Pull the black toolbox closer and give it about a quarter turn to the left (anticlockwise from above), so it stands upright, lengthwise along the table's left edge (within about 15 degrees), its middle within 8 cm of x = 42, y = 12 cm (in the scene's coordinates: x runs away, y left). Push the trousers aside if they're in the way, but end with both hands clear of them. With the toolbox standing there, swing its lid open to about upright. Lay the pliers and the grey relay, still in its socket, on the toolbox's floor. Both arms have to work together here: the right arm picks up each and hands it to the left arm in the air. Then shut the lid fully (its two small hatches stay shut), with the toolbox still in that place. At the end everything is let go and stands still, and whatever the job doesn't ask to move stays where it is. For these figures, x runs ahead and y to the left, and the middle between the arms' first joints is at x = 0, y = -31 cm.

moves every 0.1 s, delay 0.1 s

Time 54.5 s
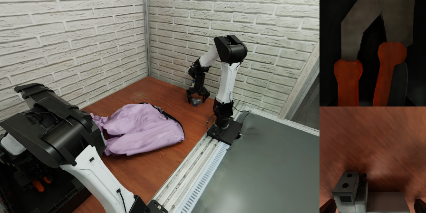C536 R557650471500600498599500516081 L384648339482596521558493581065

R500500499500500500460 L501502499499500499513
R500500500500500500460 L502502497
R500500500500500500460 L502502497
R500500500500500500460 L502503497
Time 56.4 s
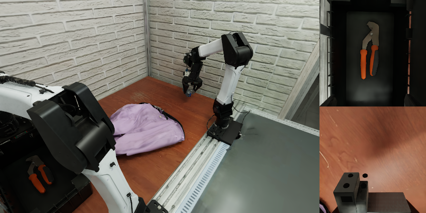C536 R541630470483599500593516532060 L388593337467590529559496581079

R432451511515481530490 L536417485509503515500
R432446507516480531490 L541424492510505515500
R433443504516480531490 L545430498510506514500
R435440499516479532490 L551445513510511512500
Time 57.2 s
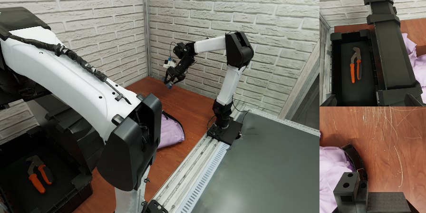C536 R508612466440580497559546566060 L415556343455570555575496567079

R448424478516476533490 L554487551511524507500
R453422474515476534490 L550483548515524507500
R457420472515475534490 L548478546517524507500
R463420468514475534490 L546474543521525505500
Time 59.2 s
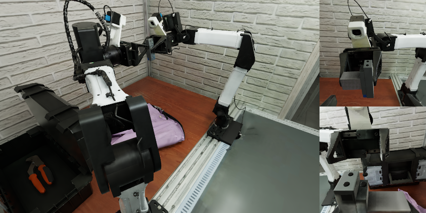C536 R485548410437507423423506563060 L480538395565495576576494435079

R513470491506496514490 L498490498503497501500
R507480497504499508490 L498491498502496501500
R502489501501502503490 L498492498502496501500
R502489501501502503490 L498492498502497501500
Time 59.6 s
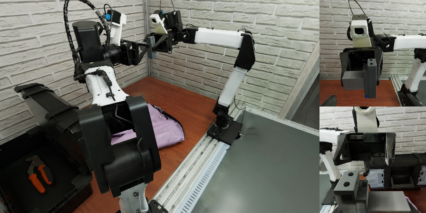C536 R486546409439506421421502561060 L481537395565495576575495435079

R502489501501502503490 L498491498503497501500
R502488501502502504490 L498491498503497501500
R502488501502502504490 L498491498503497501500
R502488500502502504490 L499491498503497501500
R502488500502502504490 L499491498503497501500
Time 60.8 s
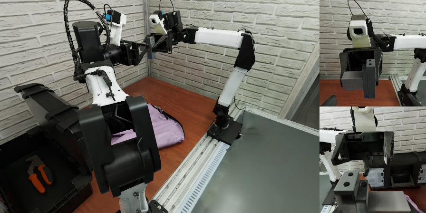C536 R486546409438506422422504562060 L481538395565495576575495435079

R503488499502501505490 L499491498503497501500
R503489499502501504490 L499491498503497501500
R504490498502500504490 L499491498503497501500
R504491499502500503490 L498491498503497501500
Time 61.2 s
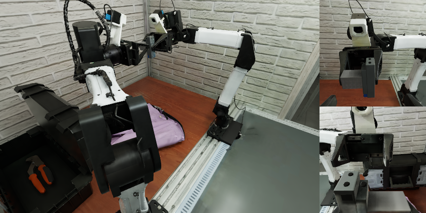C536 R486545409438506422422503562060 L481538395565495576575495435079

R504491498502500503490 L499491498503497501500
R504491498502500503490 L499491498503497501500
R504493498 L499491498503497501500
R504493499 L499491497503498501500
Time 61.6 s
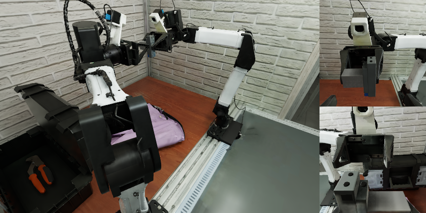C536 R486545409438506422422502562060 L480538395565495576576495435079

R504493499 L499491497503498501500
R504493498501500503490 L500491497503498501500
R503493498501500503490 L500491497503498501500
R503493498501500503490 L500491497503498501500
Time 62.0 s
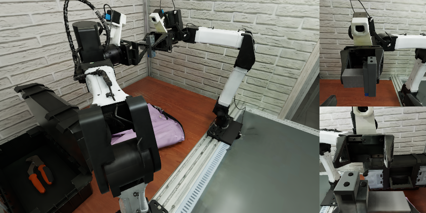C536 R486545409438506422422502562060 L480538395565495576576495435079

R504494499 L500491497503498501500
R504495499 L500491497503498501500
R504495499 L500491497503498501500
R504496498 L500492497503498501500
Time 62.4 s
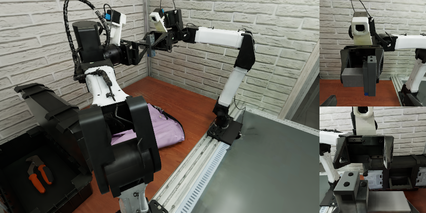C536 R486544409438505422422501562060 L480537395564494576576495436079

R504495498 L499494498
R504496498 L499497500
R504496498
R504496498
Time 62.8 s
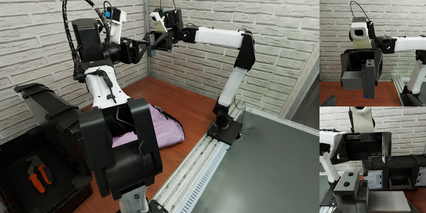C536 R486544409438505422422501562060 L481535394563493577577498436079

R504496498
R504496498
R503496499
R502498499
hold
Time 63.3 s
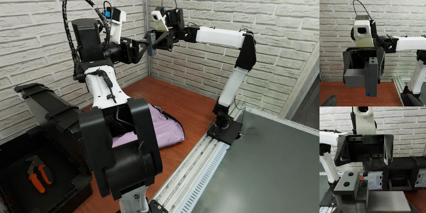C536 R487543409438505422422499562060 L480535394563493577577498437079

hold
hold
L503500505499500500476
L507499510499500500476
L514499519499500500487
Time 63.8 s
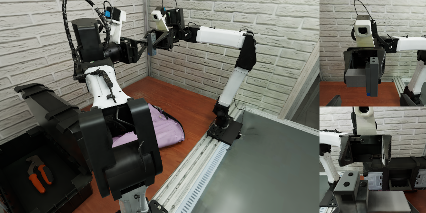C536 R487543409438505422422499562060 L481535395563493577577498437062

L518502528
L519507533497499500500
L517508535497498500500
L514508531497497501500
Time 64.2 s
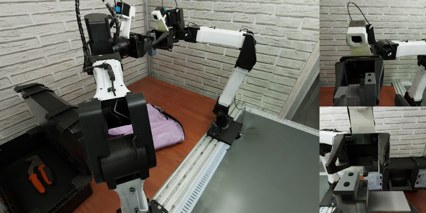C536 R487543409438505422422499562060 L488533402565492576576498435055

L511506527498497501500
L507506520498497501500
L504507515498497501500
L502507510
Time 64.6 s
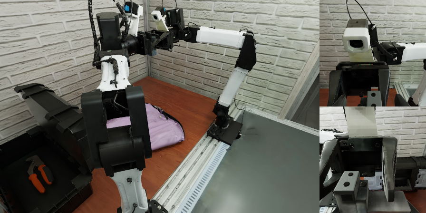C536 R487543409438505422422499562060 L492533408563493577577498437055

L501507507
L501506503499501501500
L502505501
L502505501
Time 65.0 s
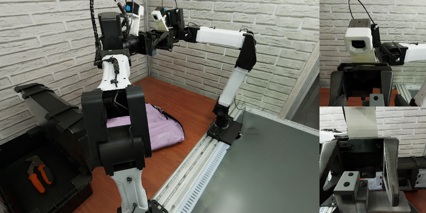C536 R487543409438505422422499562060 L492533409562493578578497438055

L502505501
L502505501
L502505501
L502505501
L502505501
L501505501
L501505501
L502505501
L502505501
L501505501
L501505501
L502505501
L502505501499502501460
L502505501499502501460
L501505501499501501464
L501505502499501501477
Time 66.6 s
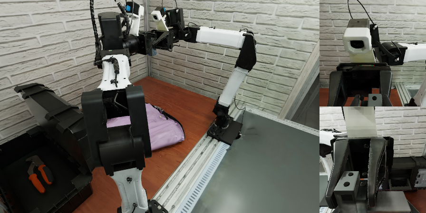C536 R487543409437505422422499563060 L492533409562493578578497437023

L501505502499501501478
L501505502499501501478
L501505502
L501505502
L501505502
L501505502
L501505502
L500505502
L500505501
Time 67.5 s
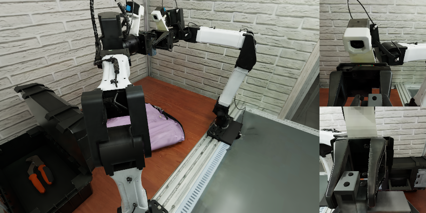C536 R487543409437505422422499563060 L492533409562493578578498437023

L500505501
L501505501
L501505501
L500505501
L500505501
L501504501
R500501500500500499532 L501504501
R500501500500500499532 L500504501
R500500500500500499527 L500504501
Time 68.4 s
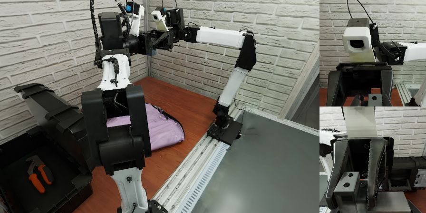C536 R487543409437505422422499563077 L492534410563494578578498437023

L501498498
L501493496
L502491495
R500498500 L502491495
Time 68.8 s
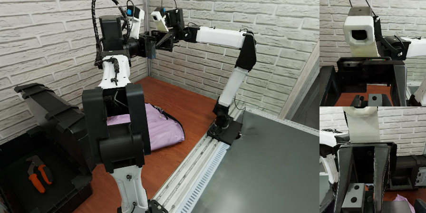C536 R487543409437505422422501563090 L492536411563496578578496437023

R501498502501501502500 L495491488500499501490
R502498504 L488492482498496503490
R505498507501504502500 L472495467492488505490
R508497510501506502500 L458493452488480507490
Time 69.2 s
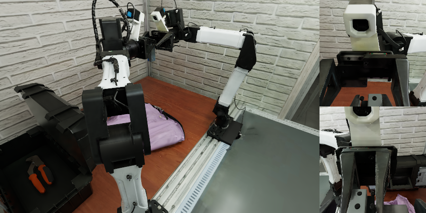C536 R487543409437505422422501563090 L490540410562501579579494439023

R509499513501509501500 L448493441486472507490
R508502516501511501500 L446498439484468507490
R503508520501515499500 L444510442481466505490
R499513524500518497500 L441521446477464503490
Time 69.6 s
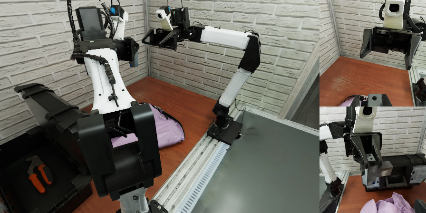C536 R491542413432505427427500568090 L474539395538517591592492462023

R496515527500521495500 L438527448476462502490
R494518529499524494500 L439527446476462502490
R494520532499525494500 L440522442478463502490
R495523533498526493500 L440517439480463503490
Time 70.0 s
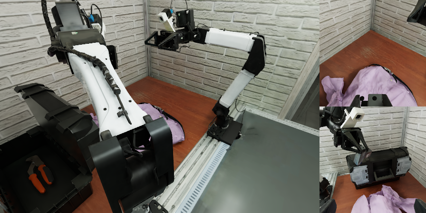C536 R491546419420508441441502581090 L455548381504542591599489501023

R497523536498526493500 L440512436482465502490
R499523536498527493500 L442510435484466501490
R501523537499527493500 L442506434486467499490
R503524537499527494500 L441507436488469498490
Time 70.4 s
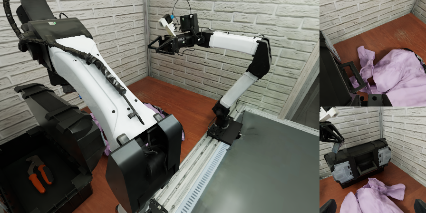C536 R491552427409513461462507592090 L435552362473559576592494538023

R506524538499527494500 L440507437489470496490
R508525539499527494500 L442507437490472495490
R510524539499527494500 L449513444489475493490
R512524539500527494500 L456520450488479490490
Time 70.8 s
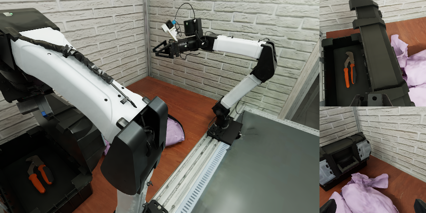C536 R493559436403518484485510598090 L414556343454569556575496566023

R513524538500526494500 L469541464483485484490
R514523536500525494500 L477556473480488479490
R513520532500522495500 L488571482478492475490
R512517528500519496500 L494577484479494475490
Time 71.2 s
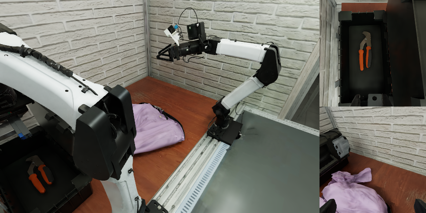C536 R497565445403524506509510599090 L401570333462586535563496577023

R509513522500514497500 L501580487482496478490
R507510517500511498500 L506583489484498479490
R504507512500507499500 L506582491487499483490
R503505509501505500500 L501581494490499487490
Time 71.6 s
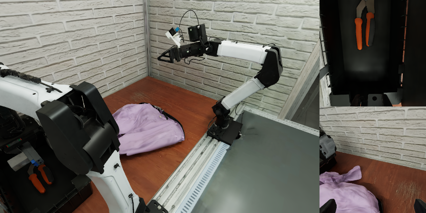C536 R499568450405527517521511597090 L402597330488598517561493579023

R502504507501504500500 L499581495493499491490
R501503506501503500500 L498581496494499495490
R501501505501503500500 L497575496495499499490
R501501505501503500500 L496570496496499501490
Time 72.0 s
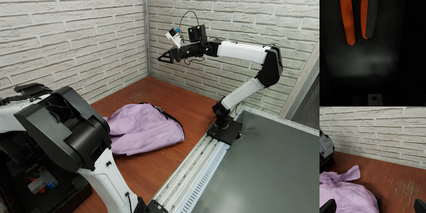C536 R499569450406528518522511597090 L404625328504600509561491579023

R501501505 L495556497497499503490
R501501504 L494546497498499504490
R501500504 L494535497498499504490
R501500504 L496528496497499503490
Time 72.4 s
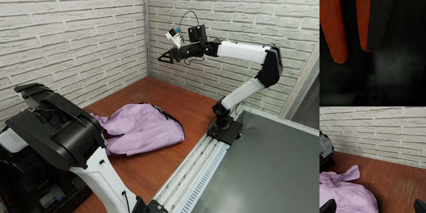C536 R499569450406528519522511597090 L405644327505600506561492579023

R500500504 L498520496497498502490
R500500504 L501515496498498501490
R500500504 L503509496
R500500504 L505506496
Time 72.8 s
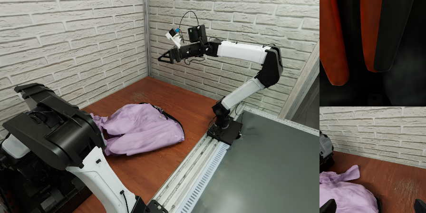C536 R499569450406528519523511597090 L403649327502600506562494578023

R500500504 L504500499499497499490
R500500503 L503496501501497500490
R500500502 L503497501501497500490
L504497501501497499490
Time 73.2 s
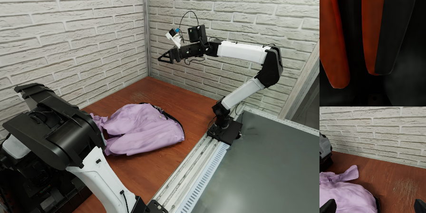C536 R500569451406529520524511596090 L402649327501600506562495578023

L504497501501497499490
R500497501 L504497501501497499490
R500497500 L504497501501497499490
R500498500 L503497501501497500490
R500498500 L503497501501497500490
R500498500 L503497501501497500490
L503497501
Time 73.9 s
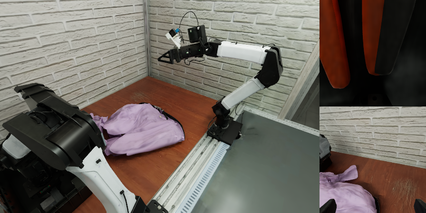C536 R500569451406529521525510596090 L402649327501600506562495578023

L504497501
L504497501
L504497501
L503497501
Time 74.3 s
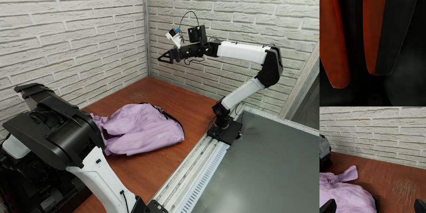C536 R500569451406528521525510596090 L402649327501600506561494579023

L504497501
L503497501
L503497500
L503497500500499500540
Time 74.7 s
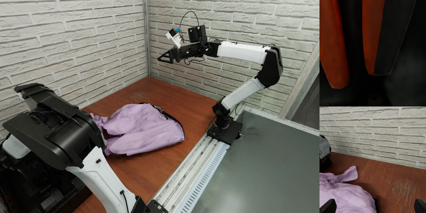C536 R500569451406528521525510596090 L402649327502600506561494579023

L503497500500499500540
L503498499500499500540
L502499498499499500514
L502499498499499500509
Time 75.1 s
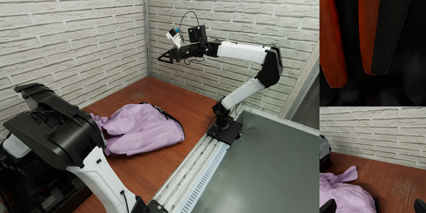C536 R500569451406528521525510596090 L403649328501600507561494579069

L503499498
L502499498
L502499498
L502499498
L500490500
L497481502
L496457503
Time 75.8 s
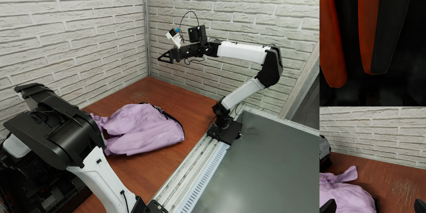C536 R500569451406528521525510596090 L403649328502600507561493579074

L493435503
L498417500501498502500
L506410497502499502500
L513410494505499506500
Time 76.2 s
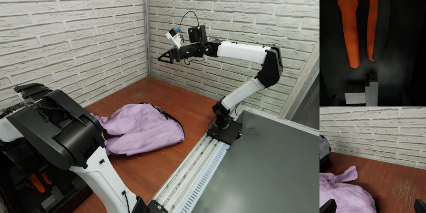C536 R500569451406528521525510596090 L398629331497600509561495579074

L516414493508499509500
L516416494511499513500
L511414497514500517500
L506414498515500520500
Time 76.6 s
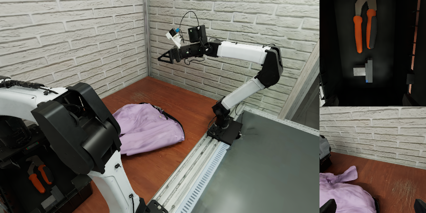C536 R500569451406528521525510596090 L401601331483597518562496579074

L504414500516500522500
L505423508513501522500
L506431516511501521500
L509447531505501520500
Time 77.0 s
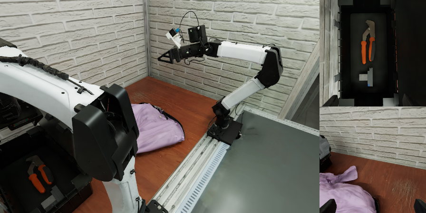C536 R500569451406528521525510596090 L402574331461586532562499578074

L512459545501500519500
L513475557495497520500
L509482562491493522500
L499490557490489522500
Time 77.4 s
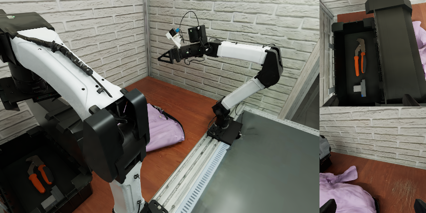C536 R500569451406528521525510596090 L412564349452580536569510571074

L488497552489485521500
L476507537490483517500
L471512526491483515500
L472510515494485512500
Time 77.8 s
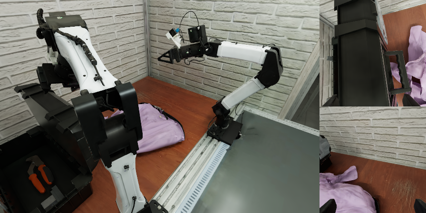C536 R500569451406528521525510596090 L415567369440576525566529570074

L474504512496488512500
L479499509499491510500
L484497508500493508500
L487495505501494507500
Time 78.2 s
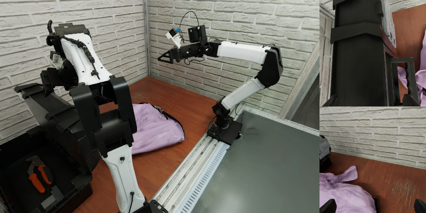C536 R500569451406528521525510596090 L411573372435575514558537572074

L488494504501495506500
L492497500500497504500
L496500498499499501500
L497501498
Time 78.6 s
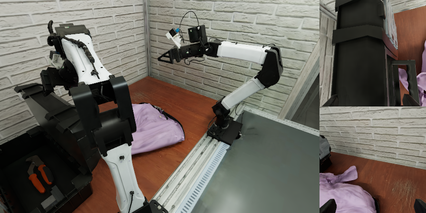C536 R500569451406528521525510596090 L410572372434574513557538573074

L496501498
L496500499
L496500499
L496500499
L496500499
L496500499
L495500499
L495500499
L496500499
L496500499
L496500499
L495500499
L498514497497500499500
L500529495494501496500
L501527496494501496500
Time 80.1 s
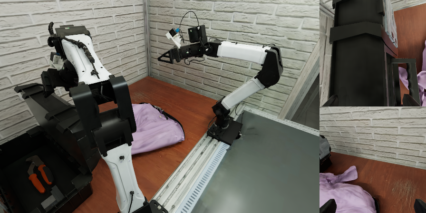C536 R500569451406528521525510596090 L411575372435575511558539572074

L501526495496501495500
L503538493493501491500
L500541487492500489500
L498544482491499487500
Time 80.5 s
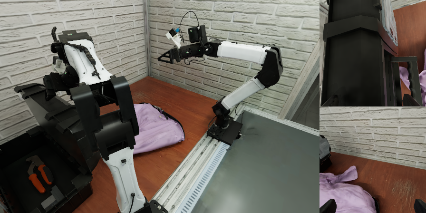C536 R500569451406528521525510596090 L411576371433573513558540571075

L495544475490498485500
L493544470490496483500
L491545464491495481500
L492546461492495479500
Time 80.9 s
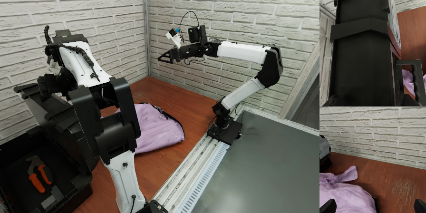C536 R500569451406528521525510596090 L407576369433573516557537573075

L491547459495496477500
L491547458497496475500
L487546457501496475500
L483545457503497476500
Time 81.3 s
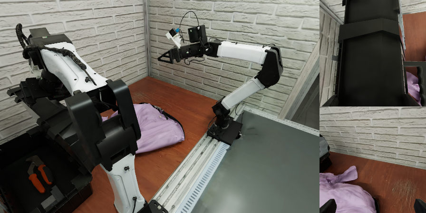C536 R500569451406528521525510596090 L402574362439575524559523578075

L479543456504498478500
L475539456503498481500
L480538463499499484500
L477535463496500488500
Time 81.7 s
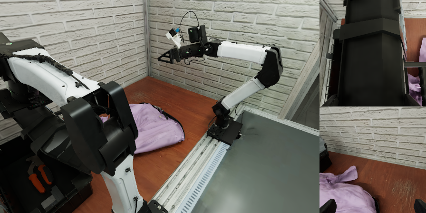C536 R500569451406528521525510596090 L394575352449578537560502580075

L473533460495500490500
L470530458494499492500
L468536455492499492500
L469540456491499492500
